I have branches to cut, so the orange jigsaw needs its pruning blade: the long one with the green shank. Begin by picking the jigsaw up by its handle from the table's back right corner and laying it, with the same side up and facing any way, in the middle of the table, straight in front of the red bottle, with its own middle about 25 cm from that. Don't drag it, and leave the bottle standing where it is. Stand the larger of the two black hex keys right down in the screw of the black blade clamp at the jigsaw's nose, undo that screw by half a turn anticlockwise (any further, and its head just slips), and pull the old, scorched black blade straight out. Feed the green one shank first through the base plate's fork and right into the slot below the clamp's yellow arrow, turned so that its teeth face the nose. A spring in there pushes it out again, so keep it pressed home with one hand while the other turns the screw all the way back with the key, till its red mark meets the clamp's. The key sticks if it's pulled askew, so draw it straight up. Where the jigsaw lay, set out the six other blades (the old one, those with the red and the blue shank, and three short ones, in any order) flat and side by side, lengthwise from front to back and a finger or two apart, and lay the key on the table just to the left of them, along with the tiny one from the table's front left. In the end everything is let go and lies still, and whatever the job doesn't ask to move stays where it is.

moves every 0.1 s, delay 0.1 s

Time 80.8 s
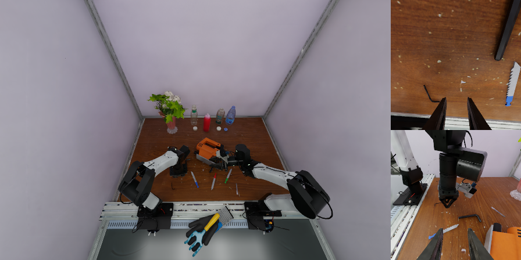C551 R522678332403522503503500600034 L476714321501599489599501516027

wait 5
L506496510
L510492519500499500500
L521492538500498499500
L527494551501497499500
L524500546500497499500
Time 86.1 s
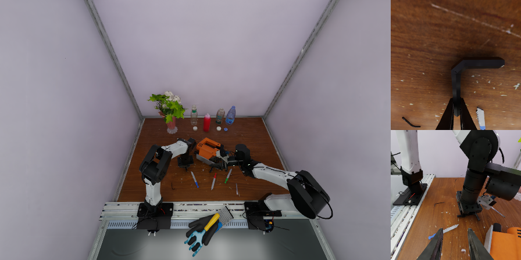C551 R522678332402522503503500600034 L486720340500599487599502517008

L501479502
L501484500
L501484501
L502484502
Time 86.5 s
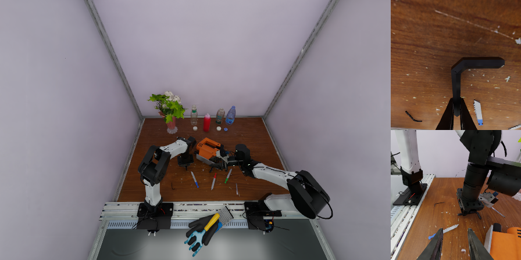C551 R522678332402522503503500600034 L486717340500599488599502517008

L502486503
L502490503
L501496501
hold
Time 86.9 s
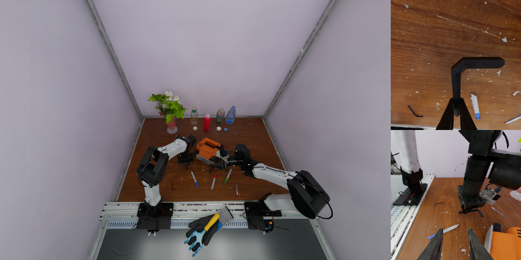C551 R522678332402522503503500600034 L486713340501599490599500517008

hold
hold
hold
L499494500504504500490
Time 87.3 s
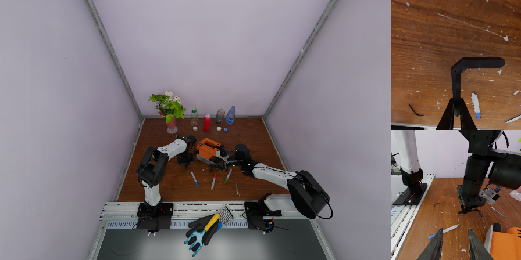C551 R522678332402522503503500600034 L486713340501599489599501517008

L499487498508509501492
L499471493517519500493
L498459488524527501493
L502452485532535498493
